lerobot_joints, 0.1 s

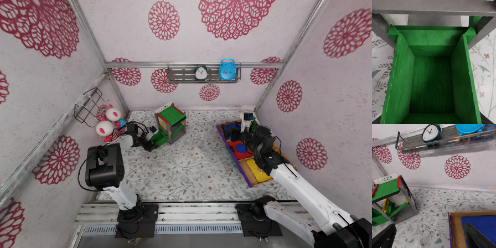R joints 17 61 44 4 -8 12, 353 -172 292, 89 40 -21, 36 -91 -20, 92. L joints 9 104 59 -22 32 47, 396 279 55, 42 -48 -77, -73 -68 2, 77. Camera -61 61 800, 64 0 -77, -1 -100 0
{"right_j1.pos": 16.7, "right_j2.pos": 61.0, "right_j3.pos": 44.3, "right_j4.pos": 4.3, "right_j5.pos": -7.7, "right_j6.pos": 12.3, "right_grip.pos": 100, "left_j1.pos": 9.0, "left_j2.pos": 104.0, "left_j3.pos": 59.3, "left_j4.pos": -22.0, "left_j5.pos": 32.4, "left_j6.pos": 47.4, "left_grip.pos": 84}

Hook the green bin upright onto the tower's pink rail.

{"right_j1.pos": 16.7, "right_j2.pos": 61.0, "right_j3.pos": 44.3, "right_j4.pos": 4.3, "right_j5.pos": -7.7, "right_j6.pos": 12.3, "right_grip.pos": 100, "left_j1.pos": 9.6, "left_j2.pos": 105.2, "left_j3.pos": 56.6, "left_j4.pos": -18.9, "left_j5.pos": 32.7, "left_j6.pos": 48.7, "left_grip.pos": 73}
